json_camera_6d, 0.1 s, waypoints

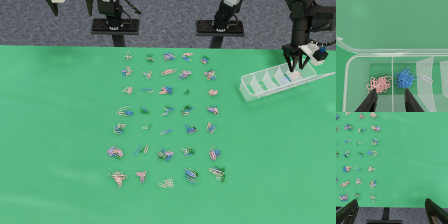R -270 -286 717, -1 84 54, -100 0 -2, 93. L 484 -167 948, 14 85 50, -94 27 -19, 40. Camera 816, 1 -47 -88
{"right": {"position": [-0.270, -0.286, 0.717], "rotation": [0.017, 0.538, -0.842, -1.000, 0.005, -0.017], "gripper": 0.093}, "left": {"position": [0.484, -0.167, 0.948], "rotation": [0.294, 0.445, -0.846, -0.945, 0.269, -0.187], "gripper": 0.040}}

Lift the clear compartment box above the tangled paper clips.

{"right": {"position": [-0.270, -0.286, 0.717], "rotation": [0.017, 0.538, -0.842, -1.000, 0.005, -0.017], "gripper": 0.093}, "left": {"position": [0.492, -0.138, 0.955], "rotation": [0.288, 0.427, -0.857, -0.943, 0.285, -0.174], "gripper": 0.040}}
